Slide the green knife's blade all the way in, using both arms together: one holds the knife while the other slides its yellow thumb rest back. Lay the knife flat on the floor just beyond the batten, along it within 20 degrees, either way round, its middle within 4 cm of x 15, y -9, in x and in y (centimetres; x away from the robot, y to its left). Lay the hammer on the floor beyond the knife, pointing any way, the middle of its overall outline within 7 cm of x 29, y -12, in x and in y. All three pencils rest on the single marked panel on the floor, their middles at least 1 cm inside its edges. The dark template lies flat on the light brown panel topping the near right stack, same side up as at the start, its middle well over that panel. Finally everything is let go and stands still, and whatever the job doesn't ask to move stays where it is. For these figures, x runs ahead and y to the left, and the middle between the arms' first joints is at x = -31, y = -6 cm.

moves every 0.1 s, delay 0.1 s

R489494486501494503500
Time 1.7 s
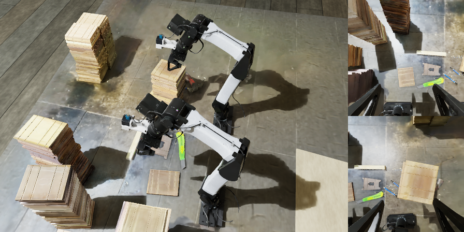C552 R501717499457590510519498598095 L479718391449585515516492598095

R478488472502487507500
R476503450502477507489
R480520437501471506489
R494543433501463503486
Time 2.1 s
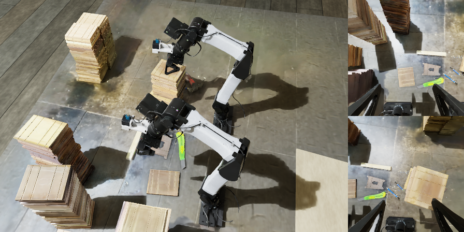C552 R496718489453588504503497600087 L479718391449585515516492598095

R502553434501456502491
R507556438501451502487
R508557437501446503492
R511557437500444504488
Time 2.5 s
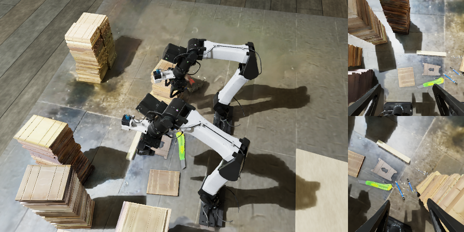C552 R500739469461591486461498592071 L479718391449585515516492598095

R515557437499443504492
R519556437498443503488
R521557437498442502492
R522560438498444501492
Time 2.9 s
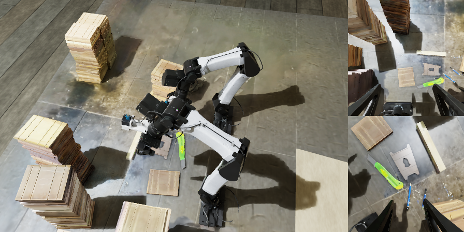C552 R508760450478592469418499557056 L479718391449585515516492598095

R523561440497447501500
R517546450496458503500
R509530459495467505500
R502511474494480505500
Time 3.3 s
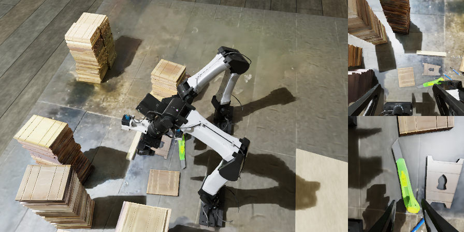C552 R516780435499593464401503510050 L479718391449585515516492598095

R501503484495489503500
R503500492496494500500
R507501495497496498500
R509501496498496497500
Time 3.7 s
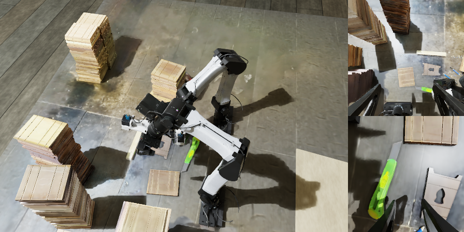C552 R515781431497592461400496499050 L479718391449585515516492598095

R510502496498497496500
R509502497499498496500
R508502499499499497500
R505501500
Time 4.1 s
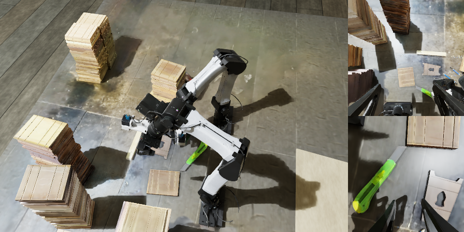C552 R516781430498591459400497497050 L479718391449585515516492598095

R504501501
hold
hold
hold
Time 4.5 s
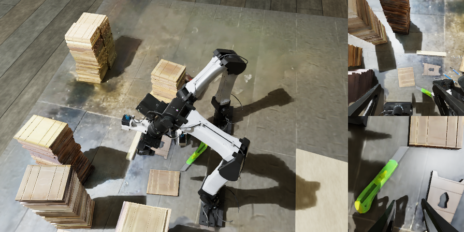C552 R517782430500591459400498497050 L479718391449585515516492598095

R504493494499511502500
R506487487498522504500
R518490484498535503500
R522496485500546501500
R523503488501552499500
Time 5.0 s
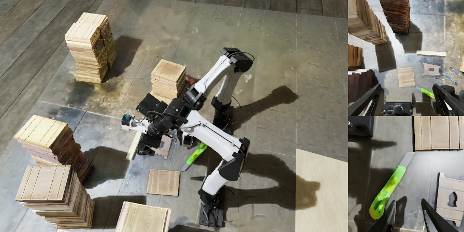C552 R525780426495591458401499510050 L479718391449585515516492598095

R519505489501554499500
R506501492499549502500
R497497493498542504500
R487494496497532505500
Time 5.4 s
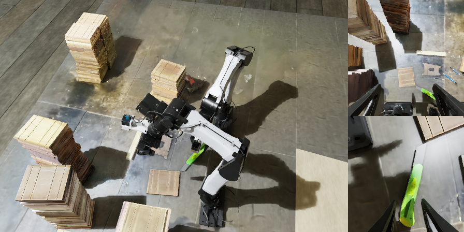C552 R537783421485593467410501544050 L479718391449585515516492598095

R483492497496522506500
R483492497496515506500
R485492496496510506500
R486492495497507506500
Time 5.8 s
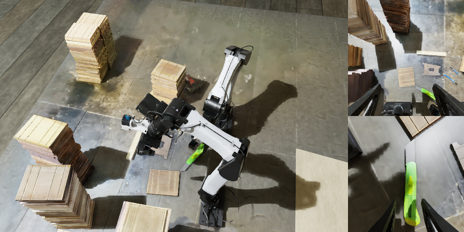C552 R536784421479593471420501559050 L479718391449585515516492598095

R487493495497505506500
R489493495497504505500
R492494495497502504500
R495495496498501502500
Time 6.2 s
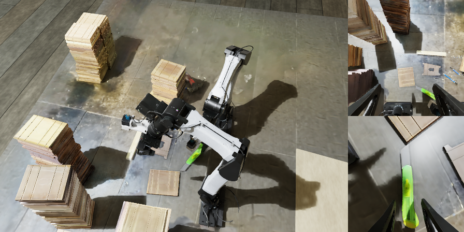C552 R534783421475592470423499563050 L479718391449585515516492598095

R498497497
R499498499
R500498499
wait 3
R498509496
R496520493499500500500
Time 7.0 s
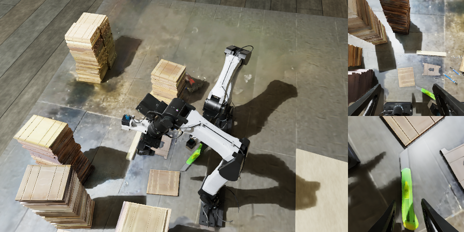C552 R533782420473591469423499564050 L479718391449585515516492598095

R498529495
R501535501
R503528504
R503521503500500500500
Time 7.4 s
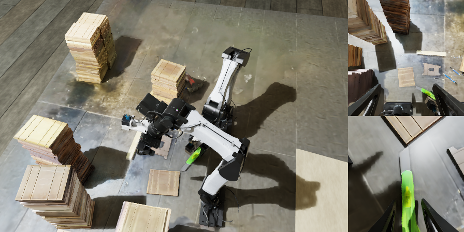C552 R532789419473591469423499564050 L479718391449585515516492598095

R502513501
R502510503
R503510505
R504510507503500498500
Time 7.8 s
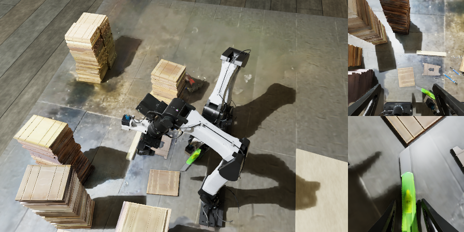C552 R532790418472590467423499564050 L479718391449585515516492598095

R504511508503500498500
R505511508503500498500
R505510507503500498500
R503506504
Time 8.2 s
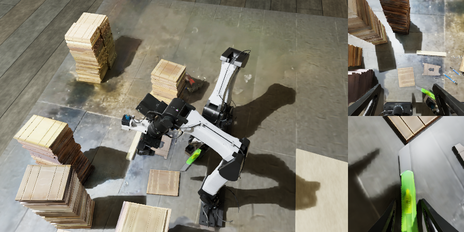C552 R532792419472591468423499564050 L479718391449585515516492598095

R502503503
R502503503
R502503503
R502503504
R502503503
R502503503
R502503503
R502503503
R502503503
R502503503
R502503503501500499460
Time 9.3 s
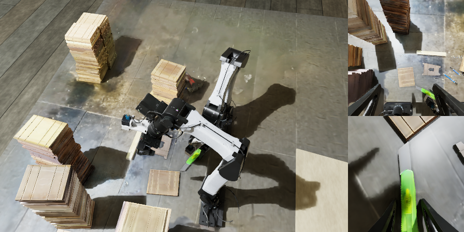C552 R532792419472591468423499564050 L479718391449585515516492598095

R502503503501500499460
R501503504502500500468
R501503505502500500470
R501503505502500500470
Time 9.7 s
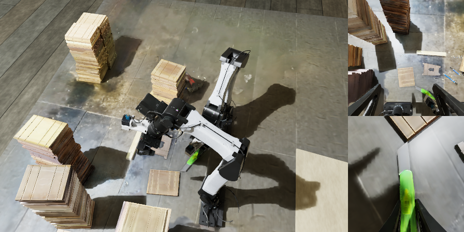C552 R532792418473591467423500564030 L479718391449585515516492598095

R501503505502500500470
R503497508503500500490
R504492511504500499490
R504479513505500498490
R503466512505499498490
R488446505503497499490
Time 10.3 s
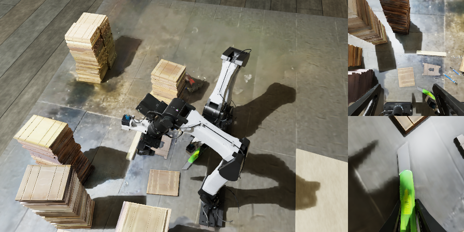C552 R534791422475593472423499564030 L479718391449585515516492598095

R472429496499496501490
R452439500498491500490
R442456508499486499490
R437482516501481497490
